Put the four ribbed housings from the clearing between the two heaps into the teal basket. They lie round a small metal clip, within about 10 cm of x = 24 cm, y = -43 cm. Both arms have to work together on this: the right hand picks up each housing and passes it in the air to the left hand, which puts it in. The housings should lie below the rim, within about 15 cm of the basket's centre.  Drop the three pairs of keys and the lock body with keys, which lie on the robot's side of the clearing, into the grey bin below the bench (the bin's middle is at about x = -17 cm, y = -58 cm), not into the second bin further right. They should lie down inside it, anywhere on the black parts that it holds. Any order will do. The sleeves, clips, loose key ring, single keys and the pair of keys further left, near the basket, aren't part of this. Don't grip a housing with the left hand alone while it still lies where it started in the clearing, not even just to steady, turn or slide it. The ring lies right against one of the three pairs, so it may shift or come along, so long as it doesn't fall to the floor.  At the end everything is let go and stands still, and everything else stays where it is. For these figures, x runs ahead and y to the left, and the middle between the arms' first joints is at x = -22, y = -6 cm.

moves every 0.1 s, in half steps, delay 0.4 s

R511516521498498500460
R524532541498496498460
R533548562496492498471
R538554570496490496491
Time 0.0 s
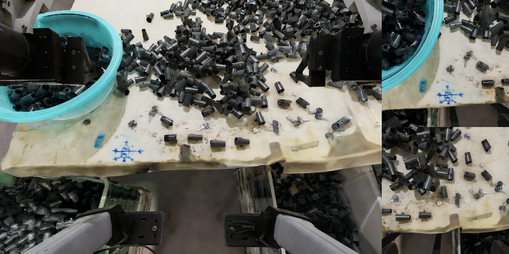C565 R560563305500588548600500500092 L443564306501588548600499499092

R538548574498486496495
R536546574500484496500
R536546574500482496500
R536544574500482496500
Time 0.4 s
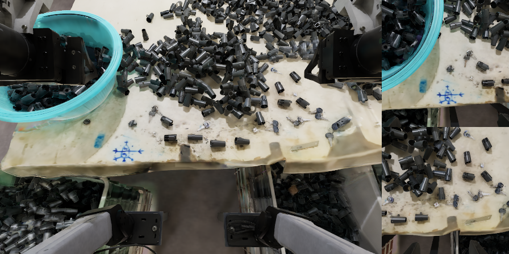C565 R563570312500590544600499501045 L443564306501588548600499499092

R536544572500480496500
R536538574500480494500
R538530576502480494500
R538528576502480494500
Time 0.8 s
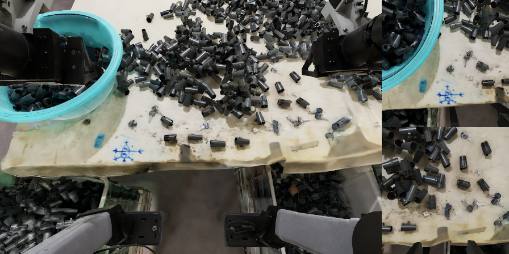C565 R569580322500592539600497508045 L443564306501588548600499499092

R540532574502480494500
R540538570500480494500
R538540568498480494500
R540542568498480494500
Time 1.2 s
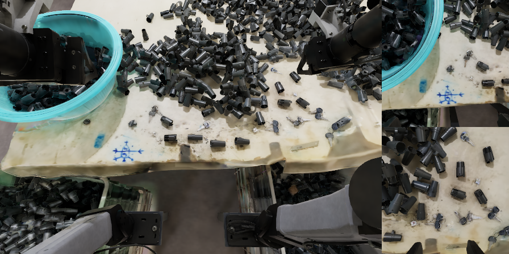C565 R575590334499594534598495517045 L443564306501588548600499499092

R540544566498480494500
R543546563496482494500
R543548561496484494500
R543550557496484494500
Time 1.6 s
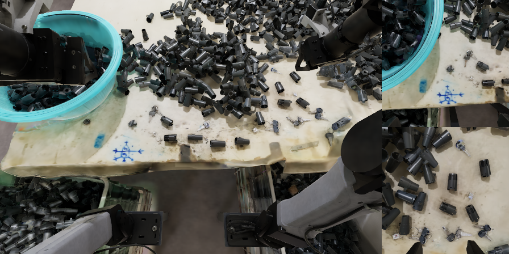C565 R580598344498595531596494526045 L443564306501588548600499499092

R543556551494486494500
R545560547492486494500
R533542526492490496500
R529542516492492498500
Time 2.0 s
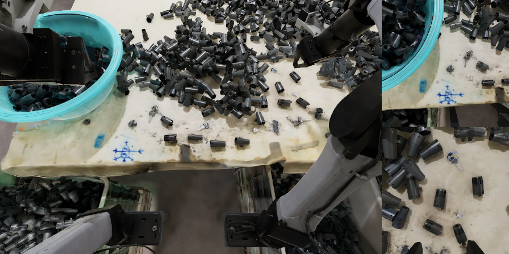C565 R585606353498596529594492532045 L443564306501588548600499499092

R526538509492494500500
R527538514492494500500
R520536503490496499500
R516536493490496501500
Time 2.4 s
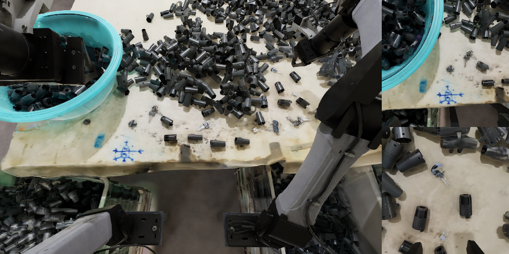C565 R591614362500596529592489537045 L443564306501588548600499499092

R513532491490498501500
R514530493492498502500
R514530495494500502500
R514530493494500502500
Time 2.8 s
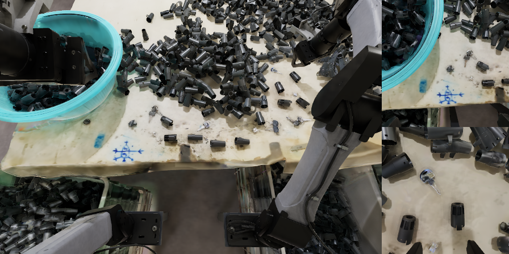C565 R593618365500596528591488539045 L443564306501588548600499499092

R514528495494500502500
R514532497494498502500
R514534499
R514524499
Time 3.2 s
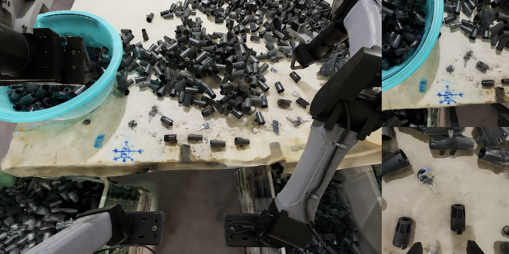C565 R594621365500596527591489539045 L443564306501588548600499499092

R512512499
R512506499
R510504499
R510506499
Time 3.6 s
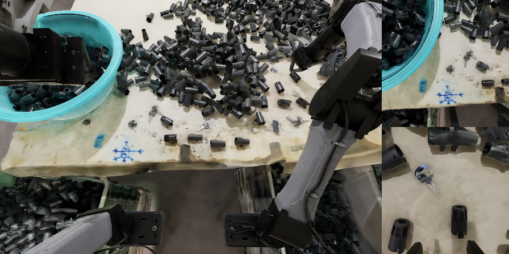C565 R595625365499597525591491540045 L443564306501588548600499499092

R510506499
R508506496
R504508496
R498506496
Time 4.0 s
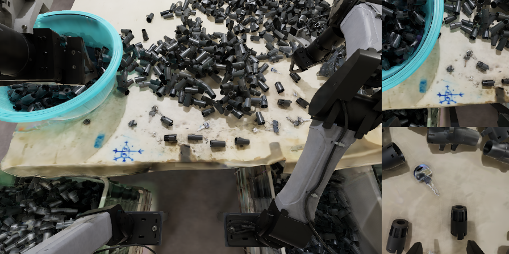C565 R595625366499597526591490540045 L443564306501588548600499499092

R496502498
R494500498
R496500498
R496500498
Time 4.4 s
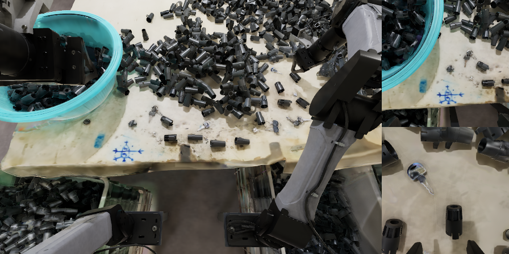C565 R597625365500597525591490540045 L443564306501588548600499499092

R496500498
R496500498
R496500498
R496500498
R496500498
hold
R510516501
R524532501
R526546505
R528552510
R521544515
R515526519506502498500
R511520521508502498500
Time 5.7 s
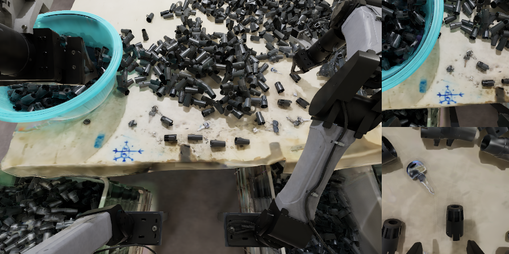C565 R598630364498597522591492541045 L443564306501588548600499499092

R509520519508502498500
R509524519506502498500
R507530514
R505532514
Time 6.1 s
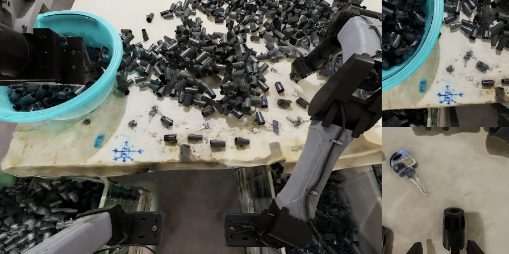C565 R600634365499597522591492540045 L443564306501588548600499499092

R505530514
R505522516
R505514516506502498500
R505512512
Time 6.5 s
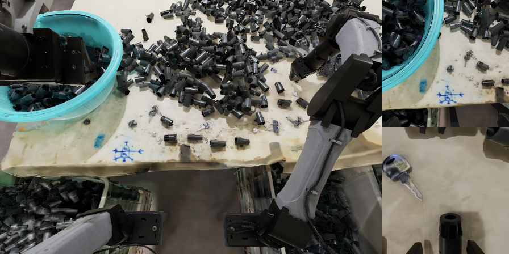C565 R600637366499597522591492540045 L443564306501588548600499499092

R503512512
R503512510
R502512508
R502512506
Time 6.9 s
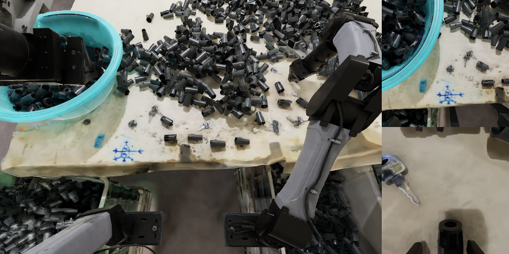C565 R600638366499597523591492540045 L443564306501588548600499499092

R500512504
R500506502
R500502500500500502460
R498500500500500502460
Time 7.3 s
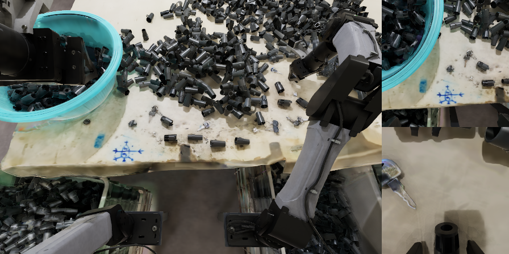C565 R601639367500597524591490540045 L443564306501588548600499499092

R498500500500500502477
R500500500500500500478
R500500500500500500478
R500500498500500500478
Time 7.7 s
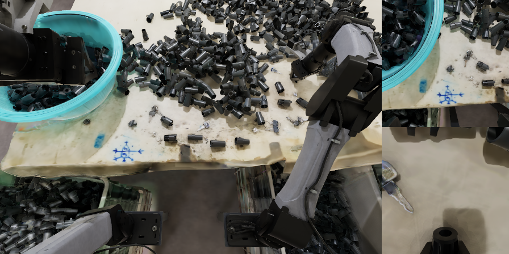C565 R601640368499597525591490540023 L443564306501588548600499499092

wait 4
R494472494 L516514507504510496486
R491442489 L529528516510520495486
R477420479498502504490 L541536520515530491491
R464398470500502506490 L551522525525538489500
R450380461501504512490 L552508531531542488500
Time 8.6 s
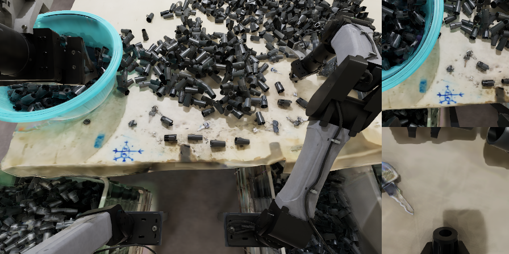C565 R601640368499597525591490540023 L443564306501588548600499499086

R442370457505504516490 L554504531533544486500
R432376456507506520490 L552502531533546486500
R423392452505506524490 L552502529531546486500
R415410449502506528490 L551500527533546486500
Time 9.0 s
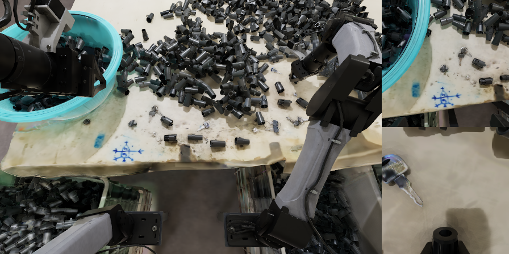C565 R597634363495597522592496539023 L448573307512586549599494486078

R411416451502506530490 L549498525533546486500
R407418453502506534490 L547498521533546486500
R405416453504506534490 L545494521533546486500
R405418453504506536490 L545496519533546484500
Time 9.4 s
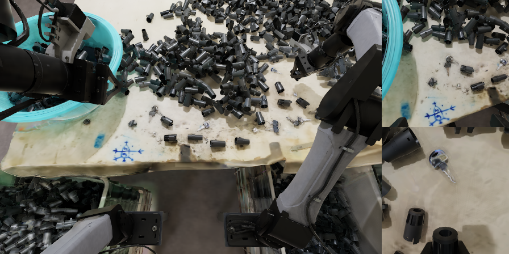C565 R590625357486596523594505535023 L453577310525581552595491469078

R403422450504506538490 L545496519533546484500
R400424454504506540490 L543500516531546484500
R399428452504506542490 L543500516531546484500
R398430454504508542490 L543504516529546484500
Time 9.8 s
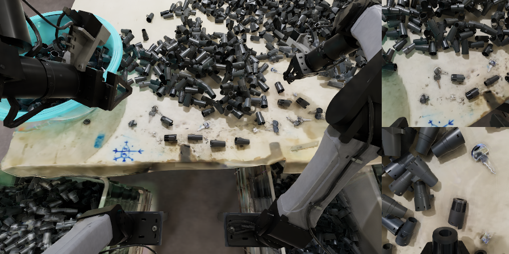C565 R579620349472593522593521531023 L459581312540574553586489451078

R398430456506508542490 L543506514527546482500
R400430462508508542490 L543504512527546482500
R400430468510508541490 L543504510527546482500
R401432472512508541490 L544504506527546482500
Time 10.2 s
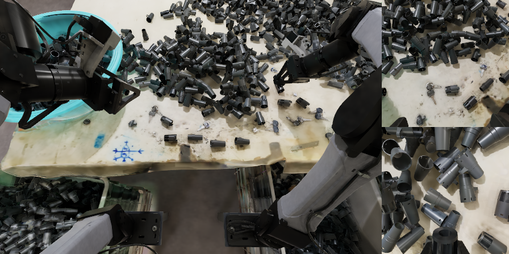C565 R564615340453586521587542525023 L464583314556566551573491432078

R401434474512508541490 L546504505527546480500
R401436476512508541490 L548506503527546480500
R403436478512508541490 L548506501527544480500
R403438480512508541490 L552504499525544479500
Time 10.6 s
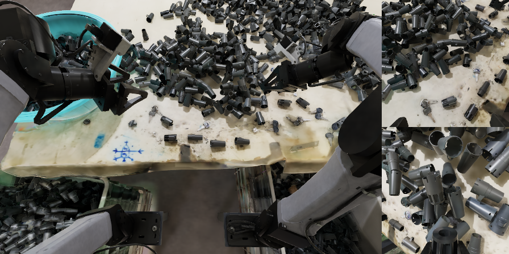C565 R551612333438575522578559519023 L468586317568558545558494419078

R403438482514510539490 L554504499525546477500
R403438484514510539490 L556504497525546477500
R404438489514508537490 L554500499525546477500
R406438497514508535490 L556492499525544477500
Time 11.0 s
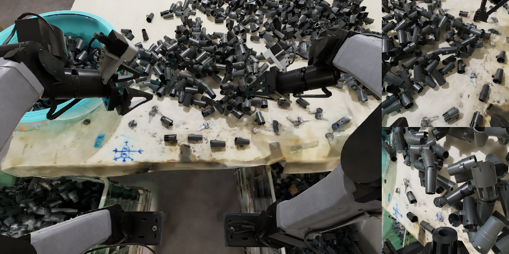C565 R538610327427564525568572515023 L472589318577551538545499411078

R406440499514508533490 L558488499525544475500
R434442506515506525490 L544484493517532479500
R441442511517506523490 L545486489511528479500
R447442517519506519490 L545484489509526478500
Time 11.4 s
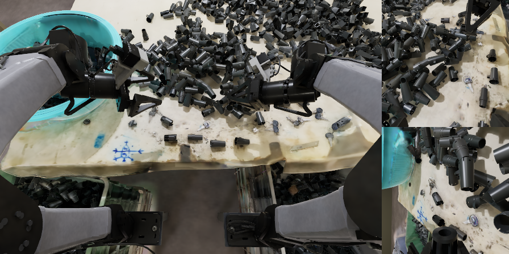C565 R524608322419552528556582510023 L479595320586544525525506403078

R440448507517502517490 L547486491507526478500
R453446509517500513490 L537484488503520480500
R465446514517502511490 L533482488499514482500
R469448512518502507490 L531480488497510484500
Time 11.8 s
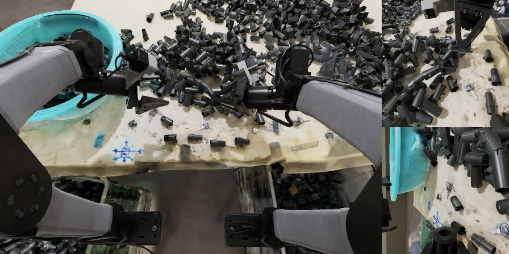C565 R514607321416544531548588507023 L484597321591539516511515402078

R466452506518500507490 L533482490495508484500
R470454506518500503490 L528484494495506486500
R475458509518502503490 L524486495495504486500
R477460511518502501490 L524488495495504486500
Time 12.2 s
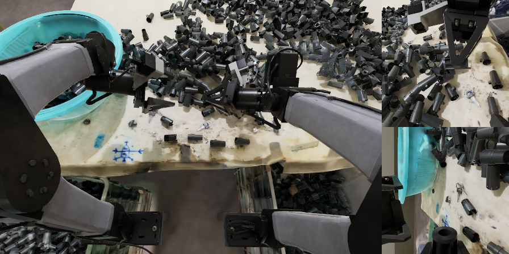C565 R508606321414539532543590506023 L488598321592537510503518402078

R477460509518502501490 L524490493493504486500
R477460511518502499490 L525492491493504486500
R485462509518502499490 L521492489491504485500
R491462510518502499490 L517492489489504485500
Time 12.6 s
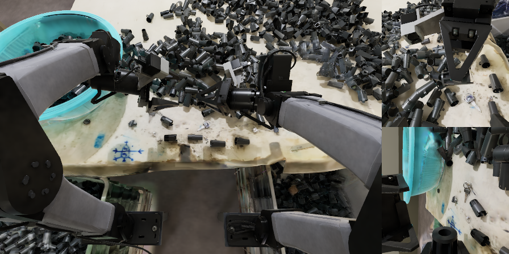C565 R503605320412537531540591506023 L491597321593536508501521402078

R495464510518502499490 L513490487489502485500
R496464508518502499490 L513492487489502485500
R496464508518502499490 L513492487489502485500
R496464508518502499490 L513490487489504485500
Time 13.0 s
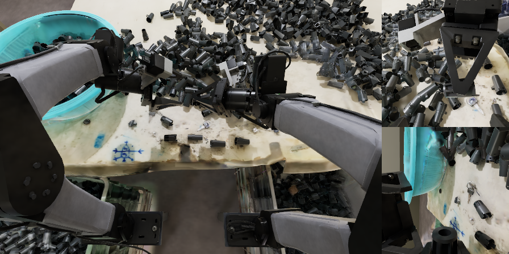C565 R502605320412536532540591506023 L492598322593536508500522402078

R496468508516500499490 L511490489491502487500
R496480506510500499490 L507494490492502492500
R498492504 L502496492494500496500
R500494504 L502500494
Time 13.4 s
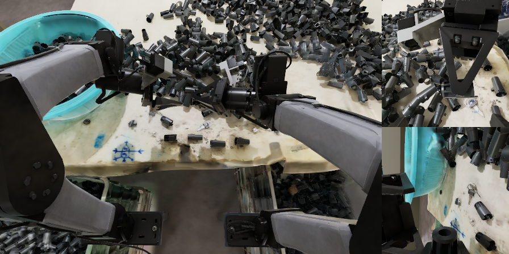C565 R501603321413535533540591509023 L493597321594534507500521402078

R500494504 L500502496
R500492504
R500492504
R500494504
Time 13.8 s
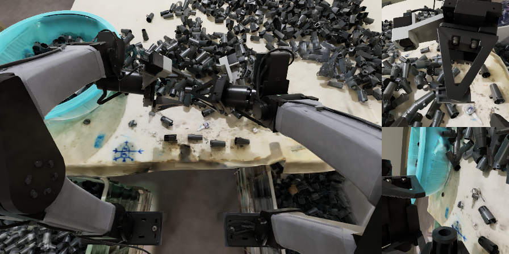C565 R501601321413535535541591512023 L494596320595530506500518402078

R500494504
R500494502
R500494502
R500496502
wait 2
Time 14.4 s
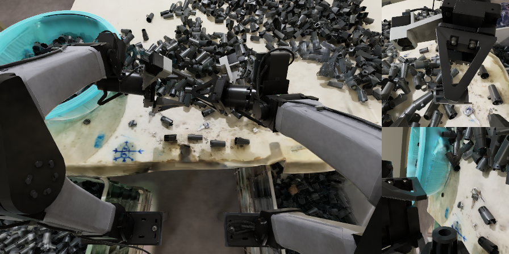C565 R501600321413534535541591512023 L494596320595530506500517402078

hold
hold
hold
hold
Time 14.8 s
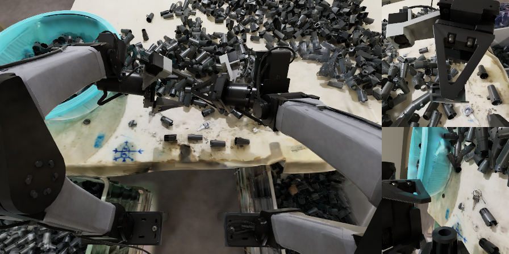C565 R501600322413534535540591513023 L494596320595530506500517401078

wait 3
L518506501
L532510502
L542512502
L529500510508500500500
L523490517514498501500
L519490517514496501500
L523492513514498503500
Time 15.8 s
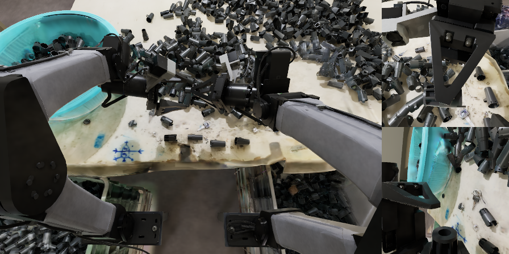C565 R501600322413534535541590513022 L498600318595530503499511401078

L521492511514498503500
L519490515516498501500
L517492513516498501500
L519492513516498501500
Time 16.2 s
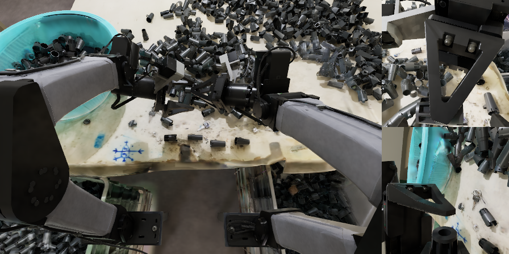C565 R501600322413534535541590513022 L502601318595530502499510400078

L515490513516498501500
L509488513516498501500
L503486512516498501500
L501486510516498501491
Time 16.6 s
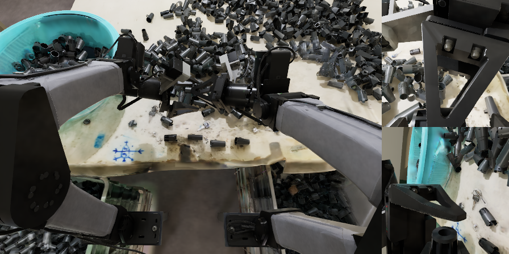C565 R501600322413534535541590513022 L504601319595530502499509400078

L501486510516498501491
L501486510516498503494
L502488508514498501500
L504492506510500501500
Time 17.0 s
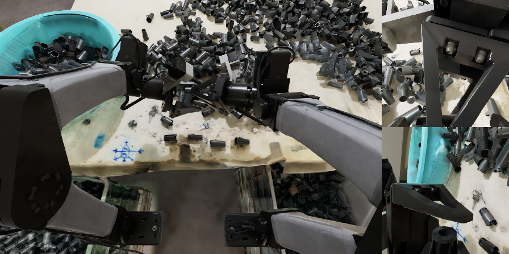C565 R501600322413534535541590513022 L505602319595530502499509400074

L502498504
L502500502502500500460
L500502502500500500460
L500502500500500500460
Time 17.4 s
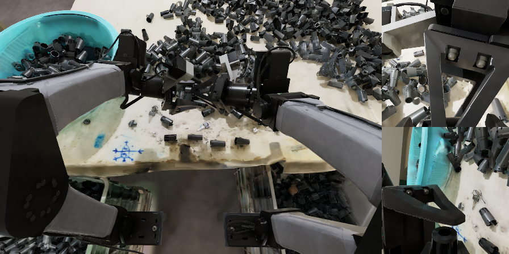C565 R501600322413534535541590513022 L506600320595530505500516401069

L500500500498500500461
L500500500498500500461
L500502500500500500461
hold
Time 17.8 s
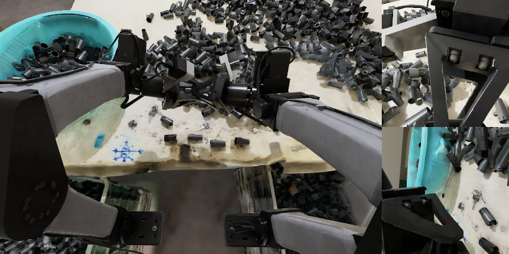C565 R501600322413534535541590513022 L506600320595530505500517401039

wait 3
R500500500500500500522
R500500500500500500522
R500500500500500500519
hold
hold
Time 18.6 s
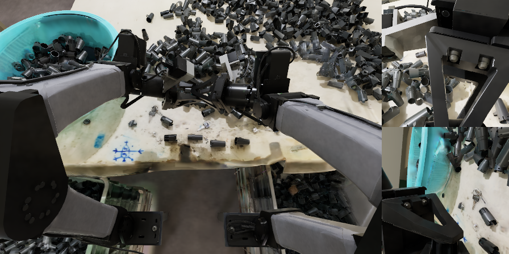C565 R501600322413534535541590513024 L506600320595530505500517401039

hold
R524498493 L472492500
R549496487 L446484503
R569496484500498498500 L425478510496496502490
R579492484502496494500 L413474517492490502490
R579494484503490488500 L413480513486484501490
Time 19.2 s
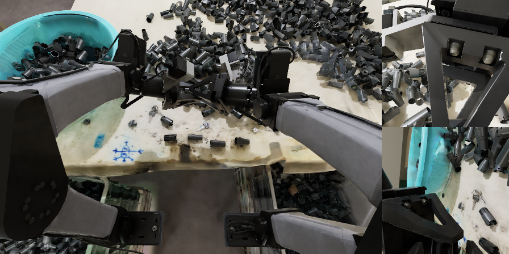C565 R501600321413534535541590513043 L506600320595530505500518402039

R573496482501484484500 L417486509480480503490
R571508480497482482500 L419488515476474505490
R571524476491480479500 L419486523475468509490
R570530472489478477500 L418488529473462511490
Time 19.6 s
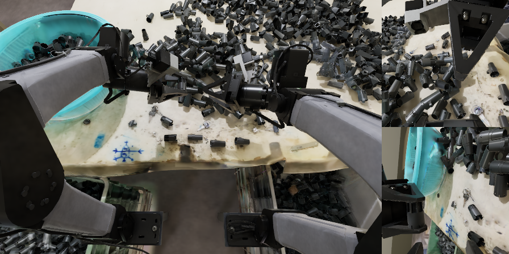C565 R513599322415537537544588514043 L493596324593533513506520402039

R570530474491478473500 L416488533471458512490
R571530476492478469500 L418484537473454513490
R573532476490480467500 L416476541475452515490
R575532480488480467500 L417474543479450517490
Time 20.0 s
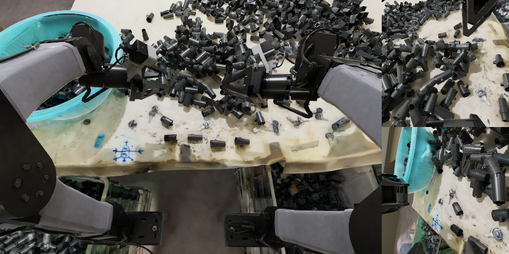C565 R527598325418547532554581522043 L479596329588539525523510403039

R577534480488480465500 L417472549481448517490
R577534482486478465500 L417476551483448519490
R577536480486478463500 L415476553483446519490
R577536482486478463500 L413476553485446519490
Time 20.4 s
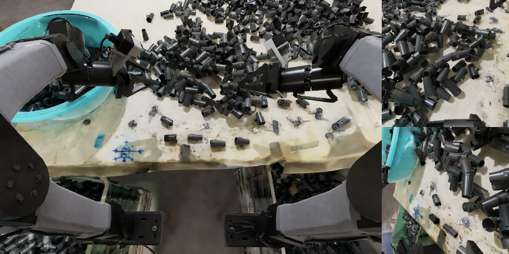C565 R538599326423558528564571529043 L469597333580549536541500409039

R577538480484480463500 L413478553485444519490
R579538484484480463500 L411480553485444519490
R581540485484482463500 L409482555485444521490
R581542485484482463500 L407486557485444521490
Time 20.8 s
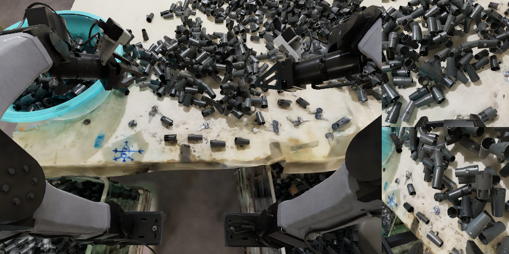C565 R551602329436573523575554538043 L457596340563561548564494423039

R581542485484482463500 L405498555481444519490
R581544487484482465500 L403510551477442517490
R583546489484482465500 L401514546475442517490
R583548487486484467500 L399516542473442516490
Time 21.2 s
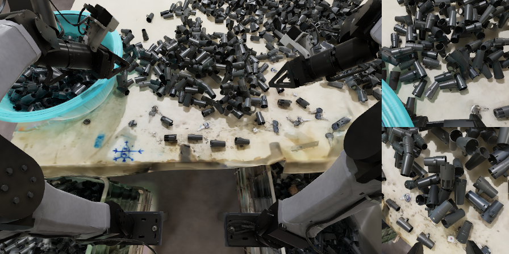C565 R562604332448583519580540545043 L449593346546569556579497439039

R583550487486484467500 L398516540473442518490
R583550489486486467500 L396520538473442518490
R584552499490486467500 L394522534473442518490
R586556503492488469500 L394526532473444516490
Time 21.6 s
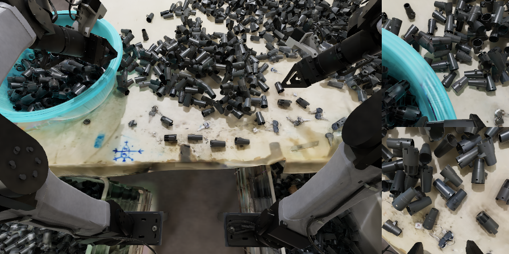C565 R575609335465592515582522553043 L436594355524578558593500463039

R588560505492488469500 L392528528475446517490
R582562503493490474500 L397530520477452515490
R572558500493492478500 L407530511477460513490
R560554497493494482500 L420528505481466511490
